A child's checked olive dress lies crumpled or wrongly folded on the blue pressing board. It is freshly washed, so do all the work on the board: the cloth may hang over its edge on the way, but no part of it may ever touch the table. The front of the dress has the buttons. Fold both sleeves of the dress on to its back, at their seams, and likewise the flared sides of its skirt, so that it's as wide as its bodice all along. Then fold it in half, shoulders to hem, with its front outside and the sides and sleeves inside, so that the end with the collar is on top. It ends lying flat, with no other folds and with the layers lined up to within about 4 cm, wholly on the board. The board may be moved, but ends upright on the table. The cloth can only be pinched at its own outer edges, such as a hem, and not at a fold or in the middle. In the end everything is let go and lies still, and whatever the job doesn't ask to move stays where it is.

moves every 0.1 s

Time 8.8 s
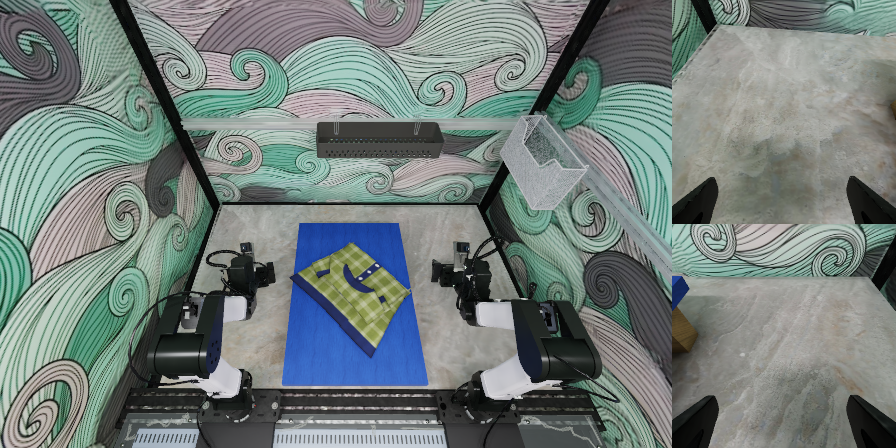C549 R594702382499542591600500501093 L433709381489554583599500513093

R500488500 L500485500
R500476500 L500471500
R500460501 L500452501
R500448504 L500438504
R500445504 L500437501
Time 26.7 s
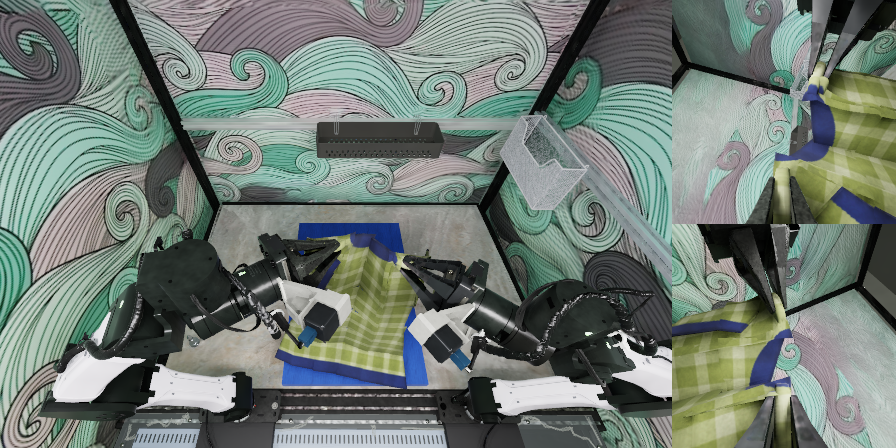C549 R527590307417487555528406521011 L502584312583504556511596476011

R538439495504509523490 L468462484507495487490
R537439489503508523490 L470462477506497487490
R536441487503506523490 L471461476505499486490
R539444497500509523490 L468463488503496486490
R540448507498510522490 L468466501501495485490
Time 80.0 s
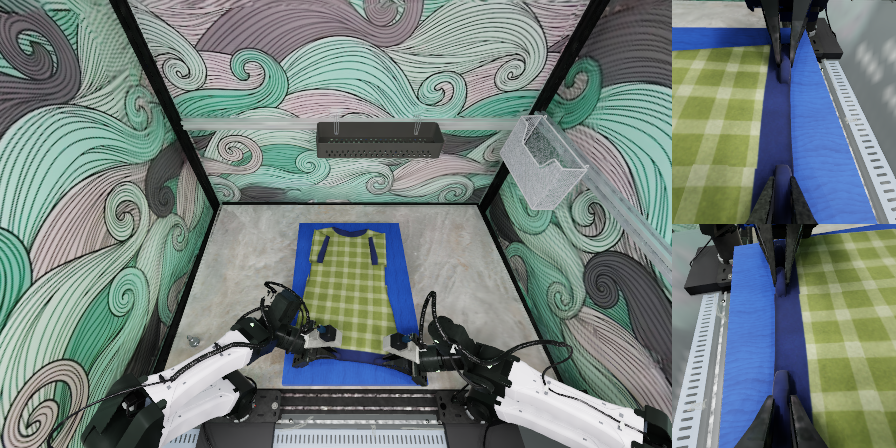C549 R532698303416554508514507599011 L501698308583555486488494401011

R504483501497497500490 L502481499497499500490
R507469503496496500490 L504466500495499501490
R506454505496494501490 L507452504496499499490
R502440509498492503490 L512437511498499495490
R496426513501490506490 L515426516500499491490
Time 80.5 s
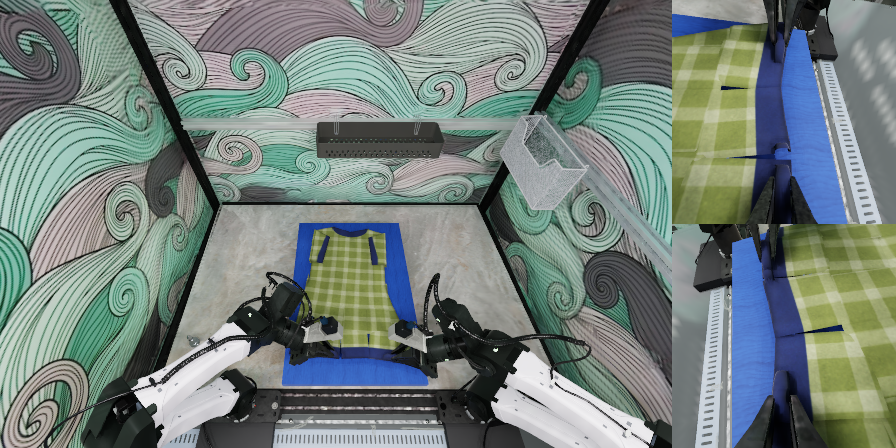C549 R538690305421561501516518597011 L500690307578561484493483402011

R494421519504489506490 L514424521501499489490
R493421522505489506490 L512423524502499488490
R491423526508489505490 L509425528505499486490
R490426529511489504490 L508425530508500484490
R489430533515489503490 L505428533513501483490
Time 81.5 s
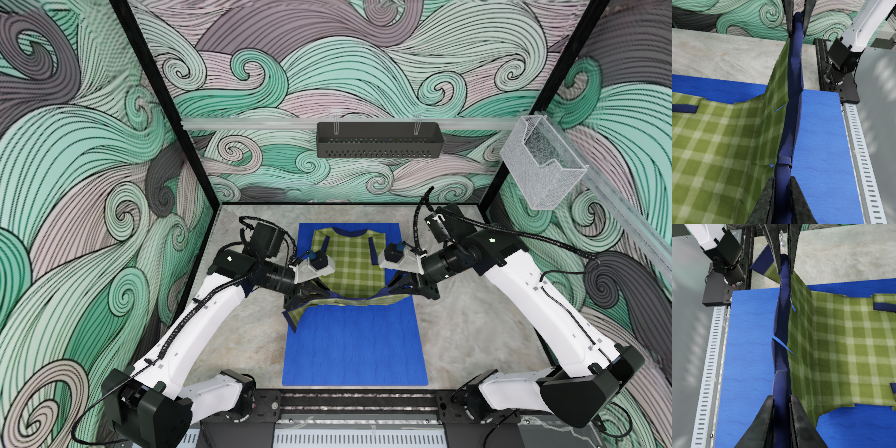C549 R533650330429570496501507600011 L497658332584554500506492401011

R488460536524494502490 L502447531526505484490
R487462535523495502490 L502449529527505485490
R487465532522495503490 L502450529528505485490
R485464533522495503490 L502450529528504486490
R487467530521496504490 L503452526527504487490
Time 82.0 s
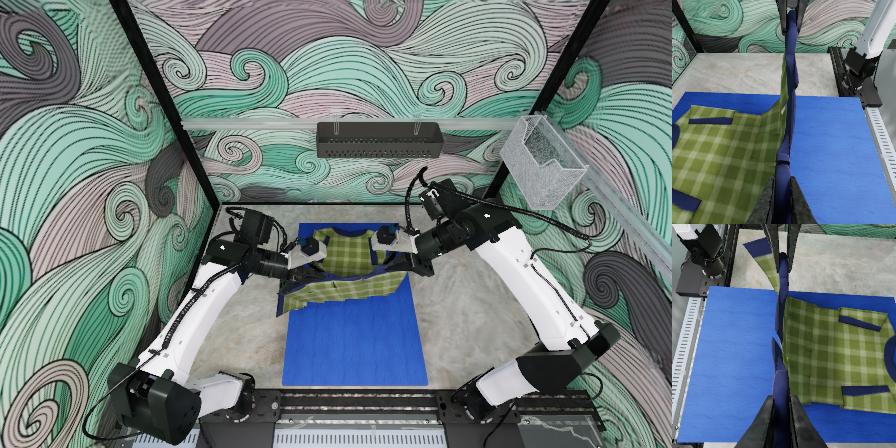C549 R530644340432573503496493600011 L494653340587549508507504400011

R488468525519496504490 L504454523525504487490
R489469520518496505490 L504455520523504488490
R488469519517497505490 L504456518522504489490
R489470517516497506490 L504456517522504489490
R489470517515497506490 L504457516522504489490
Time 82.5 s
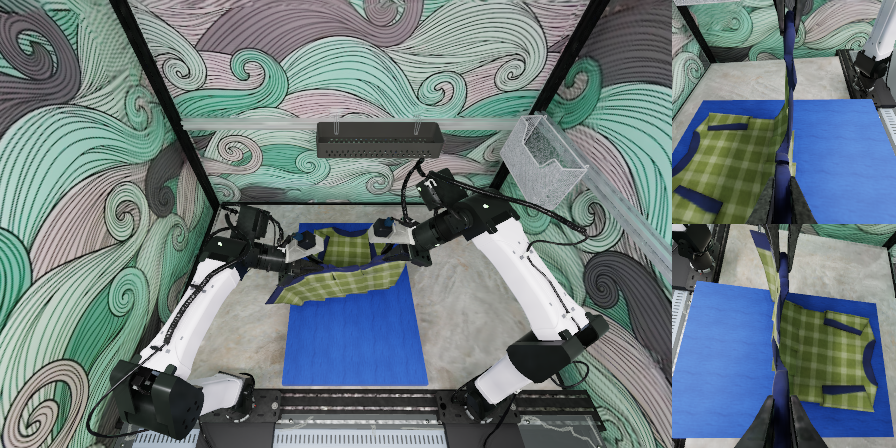C549 R530640344434575507494486599011 L494651345588546512508511401011

R489470518515497506490 L504458515521504490490
R488470518515497506490 L504458515521504490490
R489473516514497506490 L504459514520504490490
R490475513513498506490 L505460512519504490490
R490477511512498507490 L505460510519505491490
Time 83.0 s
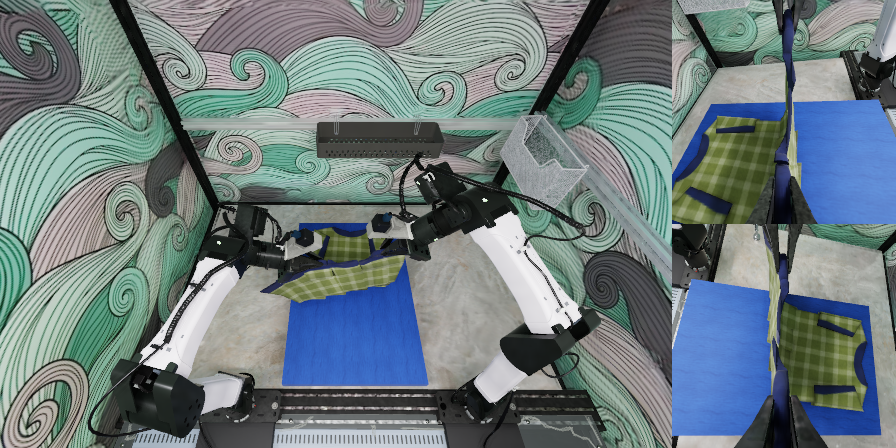C549 R529638346435575508493483598011 L493650346588545514508514401011

R490476511512498507490 L505461509518505491490
R490476511513498507490 L505462509518504491490
R490476512513498507490 L505463508517504491490
R490479511512498507490 L505466507516504492490
R491483510509498506490 L505472504513504493490
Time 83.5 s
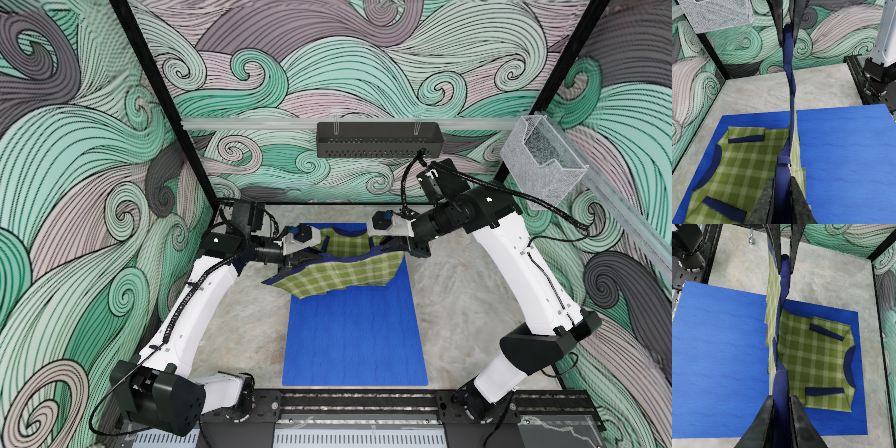C549 R528635347433573512492477597011 L494644348590540516507522403011

R493488507507499505490 L504481503510503495490
R494491505504499504490 L502489502507502497490
R496496502502499503490 L501494501504501499490
R498498500 L500496500
R499500498 L500498500
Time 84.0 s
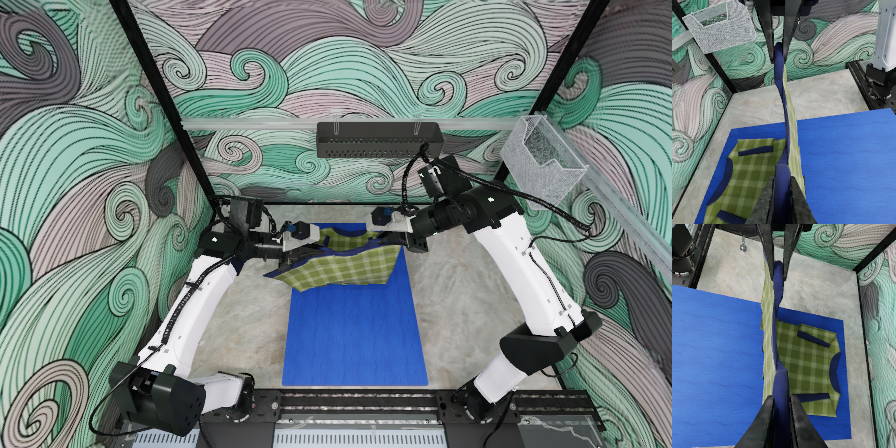C549 R527632349430570516493471595011 L495640349592535516506528404011

R500501497
R500502497
R501501497
R501500498
R501500498
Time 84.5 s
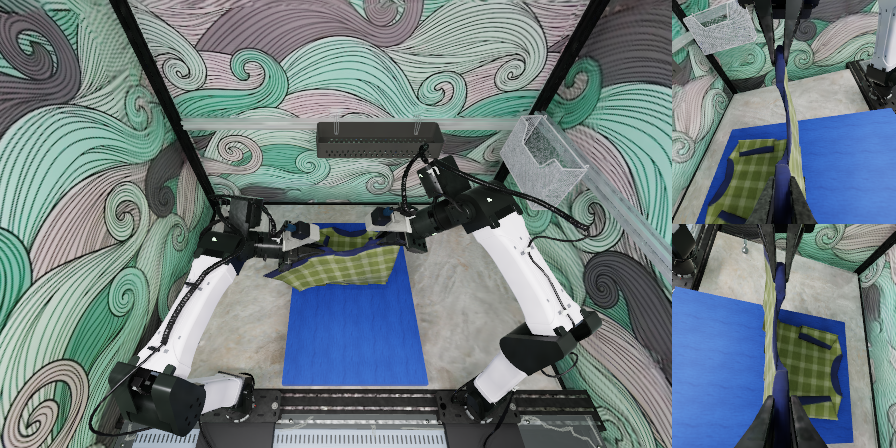C549 R526633349430570515492472596011 L495640349592535516506528404011

R502500498
R502500498
R501499499
hold
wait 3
R504504494497501500490 L503507495497500500490
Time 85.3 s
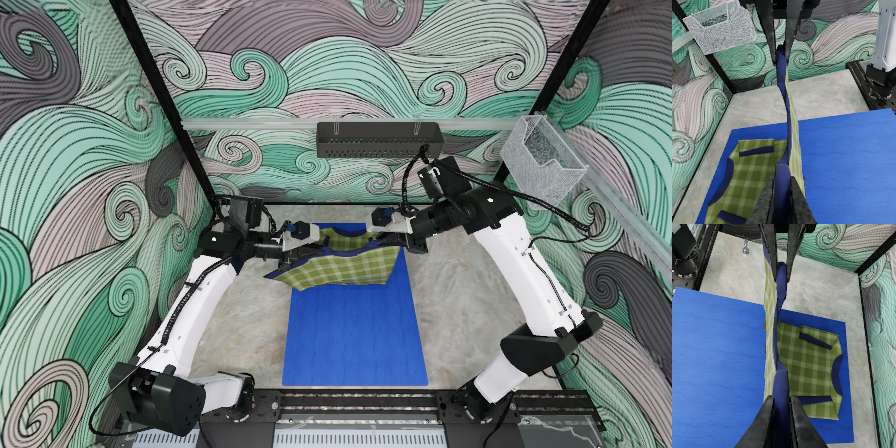C549 R526633349430570514492472596011 L495639349592535516506528404011

R508508489494502500490 L507513489494501500490
R513519481490502500490 L512525482490501501490
R516526477487503501490 L517534478486502501490
R513523483489503501490 L514531484487501501490
R511523485490504503490 L513530486488500502490
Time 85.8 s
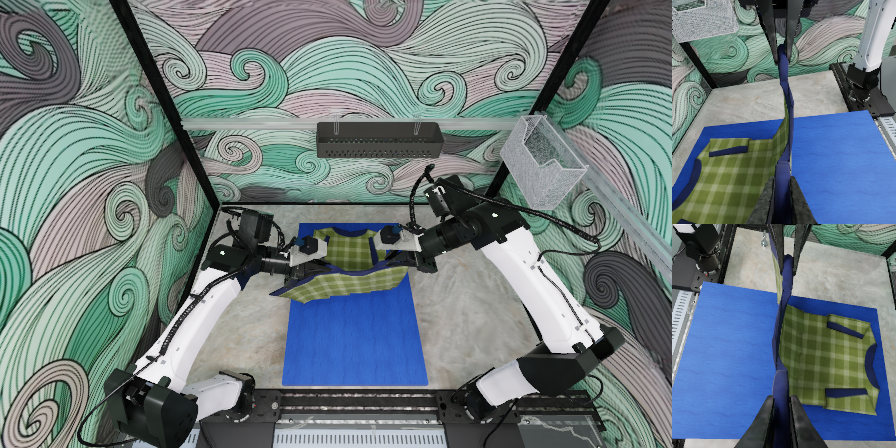C549 R532641340431572506492485599011 L499647341592538509502517402011

R509524485491504504490 L513530485489500502490
R510527484491504503490 L514531483490500502490
R510526484493503505490 L513532482491500503490
R508526484495503506490 L513531482493499503490
R508526484495503506490 L512529484495499503490
